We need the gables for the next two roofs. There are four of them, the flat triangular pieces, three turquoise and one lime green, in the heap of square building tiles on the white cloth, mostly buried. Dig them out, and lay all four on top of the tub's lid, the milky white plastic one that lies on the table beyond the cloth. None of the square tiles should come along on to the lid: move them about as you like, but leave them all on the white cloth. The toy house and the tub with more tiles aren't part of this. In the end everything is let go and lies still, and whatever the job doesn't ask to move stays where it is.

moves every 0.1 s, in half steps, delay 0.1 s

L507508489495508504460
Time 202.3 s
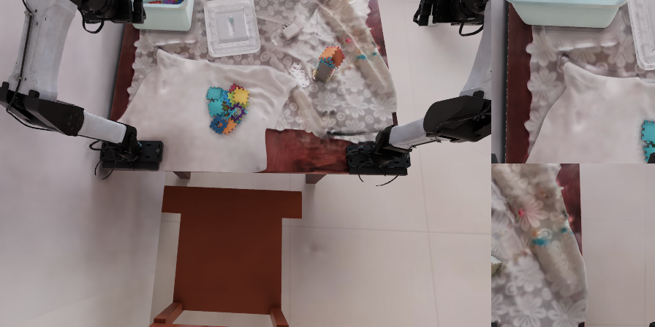C575 R616657385503589546600499497095 L419658389500588547600502496094

L515516476489516506460
L539536459483538512473
L559554446476558517492
L582562442477574519500
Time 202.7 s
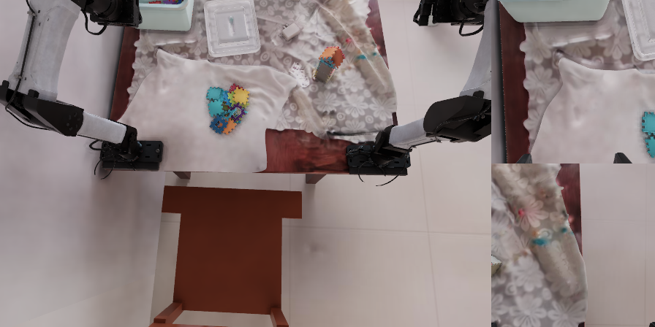C575 R616657385503589546600499497095 L423660387502590544599504486050

L592558449484582516500
L596560448486588513500
L596562448487590511500
L596564448487592506500
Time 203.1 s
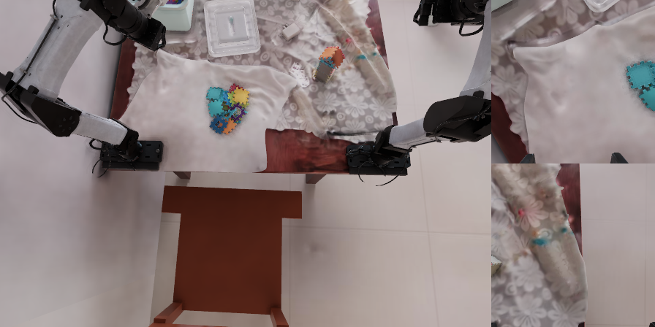C575 R616657385503589546600499497095 L440671377512594531580509441048

L598564447489594504500
L599562444491594499500
L603562443492596494500
L603560443494596489500
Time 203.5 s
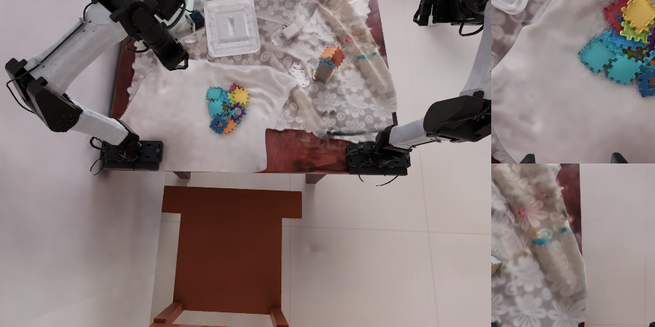C575 R616657385503589546600499497095 L455681369521596517544506410048

L603560443495596487500
L590560450497582486500
L578560456499570485500
L552556472500546487500
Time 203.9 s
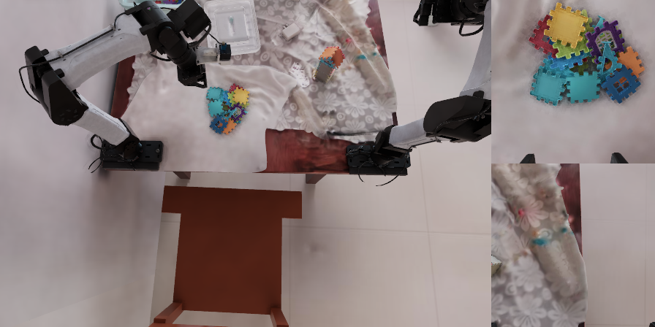C575 R616657385503589546600499497095 L469692361530595504503503400048

L532552483499526490500
L518532490497514492500
L513516494498508494500
L510504492497506497500
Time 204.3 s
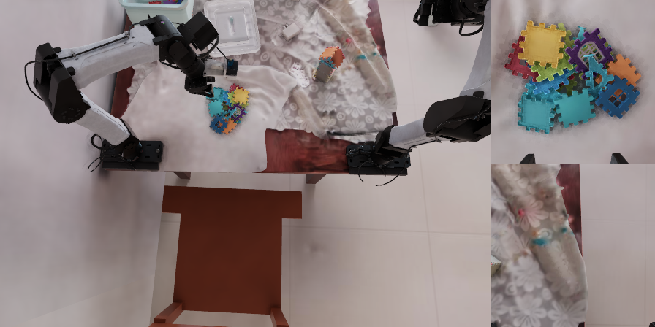C575 R616657385503589546600499497095 L472698360533595501493504400048

L506504492496504499500
L502506489494504500500
L502506489494504500500
L502506489494504500500
L502506487494504500500
L500506487494504502500
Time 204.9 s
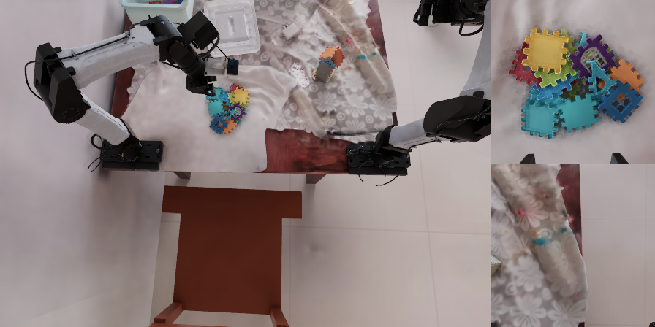C575 R616657385503589546600499497095 L473697360534594502493504400048

L501506489
L499506490
L499506490
L499504492
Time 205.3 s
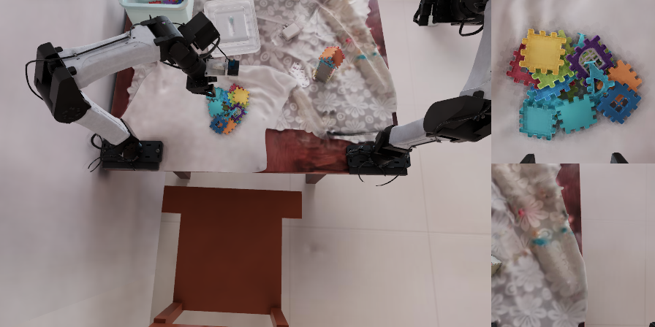C575 R616657385503589546600499497095 L474698360534594501492504400048

L499504492
L499504492
L499504492
L499504492
L497502492
L498500494
L496500495
L497500497
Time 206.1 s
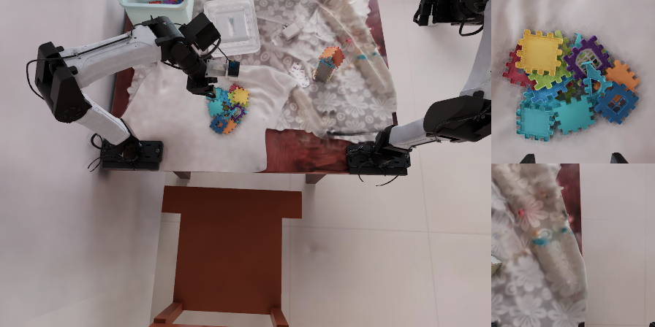C575 R616657385503589546600499497095 L474698359534594500491503400048

L497500497
L497500497
L497500497
L497500497
L497500497
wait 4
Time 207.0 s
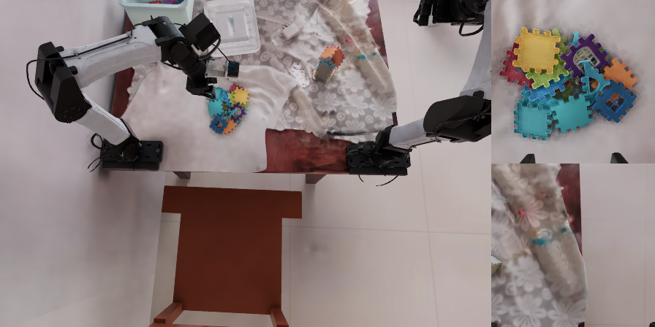C575 R616657385503589546600499497095 L473698359533594499491502400048

hold
L520500504503502501500
L542502505505502502500
L574526500504504518500
L595546499506504530500
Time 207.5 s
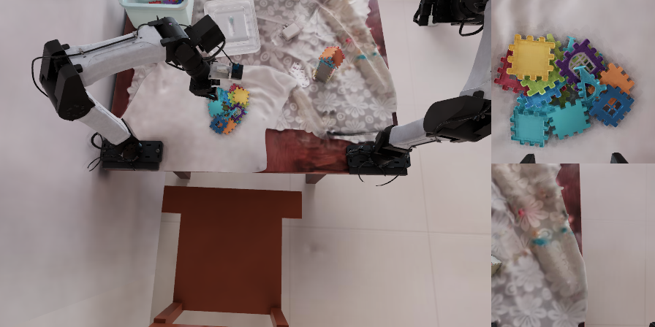C575 R616657385503589546600499497095 L477700358531595497488501401048

L617566502507502540500
L622574504511500543500
L613578508512498540500
L598578508512498540500
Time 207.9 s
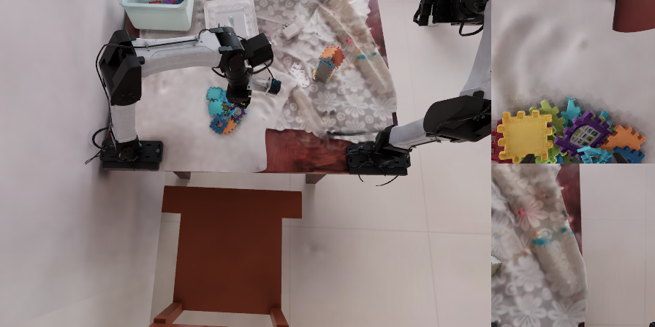C575 R616657385503589546600499497095 L503713356512599497479500402048

L552590509510494528500
L514600510508492518500
L472564512508492510500
L473526520510492499500
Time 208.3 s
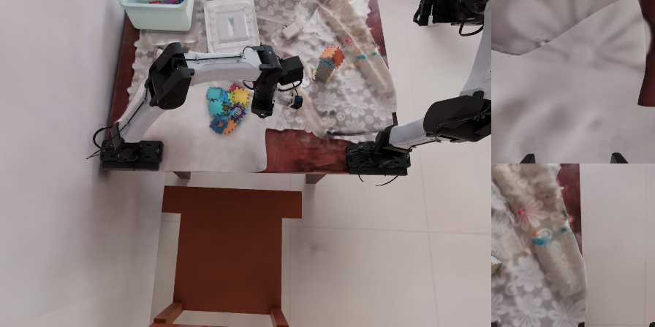C575 R616657385503589546600499497095 L511726354501600499478499403048

L455504528511492494500
L433486534511492490500
L410486540509492495500
L409488542509494495500
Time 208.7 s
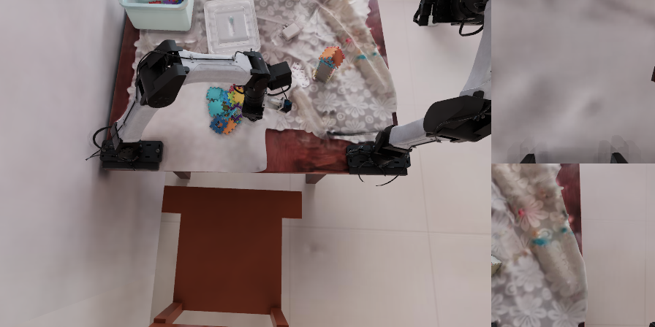C575 R616657385503589546600499497095 L499730355500600499480499402048

L415488542511498494500
L413490536509500495500
L411490537509500497500
L409490536509500497500
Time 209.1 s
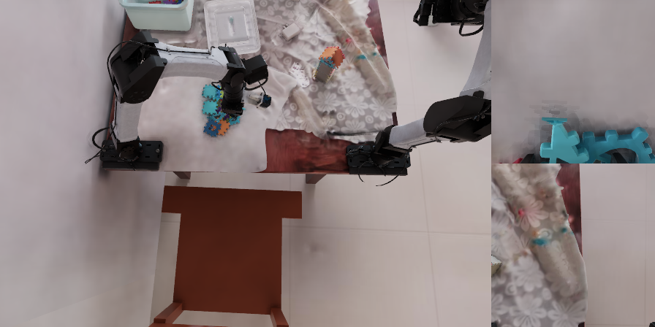C575 R616657385503589546600499497095 L484730358501600500482500402048

L408492534509500497500
L407490532509500497500
L407490532509500497500
L406492533509502497500
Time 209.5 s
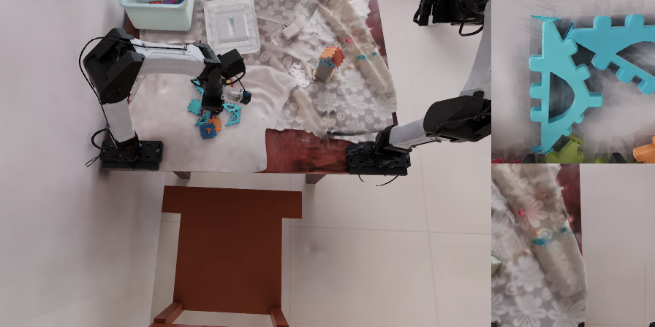C575 R616657385503589546600499497095 L469729361502600500483500401048

L405494531508502499500
L406496528508502499500
L431466520507504502500
L453438512506504504500
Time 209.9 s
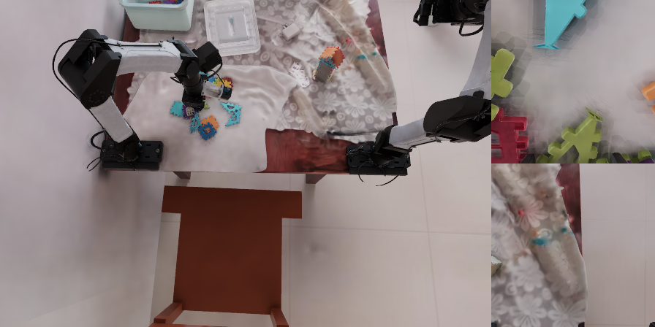C575 R616657385503589546600499497095 L455729365503600501484502401048

L480392503504504494500
L492356496502502487500
L499332485498500475500
L503326472493500467500
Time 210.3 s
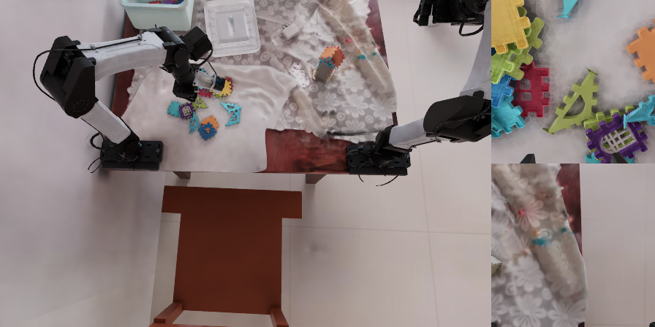C575 R616657385503589546600499497095 L455713366510599505482506402048

L501338460486500467500
L501348455484500465500
L499384460485500474500
L496414465486500479500
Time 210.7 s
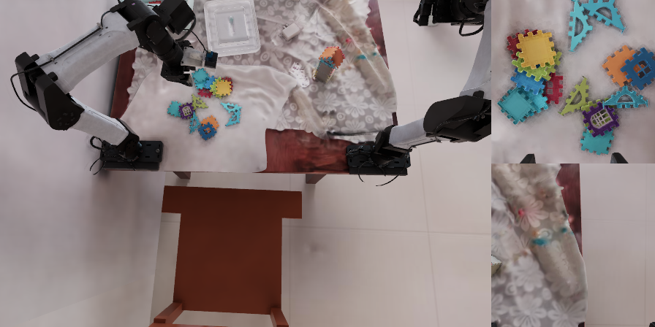C575 R616657385503589546600499497095 L459684364532595503483508402048

L499470479487500492500
L505506496489500498500
L504514505494498500500
L503512508
